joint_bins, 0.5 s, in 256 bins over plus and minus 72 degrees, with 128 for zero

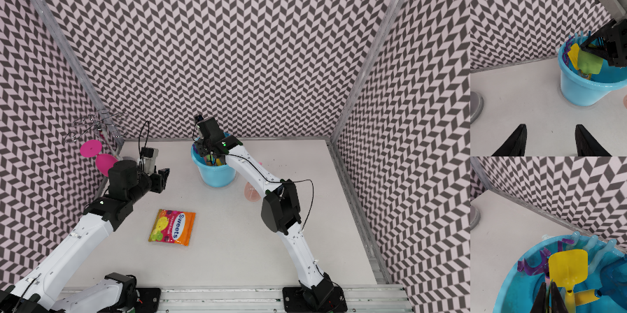R joints 38 135 135 -37 6 3, 521 79 223, 69 40 -61, 52 -86 2, 6. L joints -14 62 50 -14 0 0, 357 212 258, 86 -23 -45, -26 -97 0, 50. Camera -107 -58 881, 64 1 -77, 0 -100 -1

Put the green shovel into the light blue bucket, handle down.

128 127 120 134 128 128 0 128 128 128 128 128 128 138
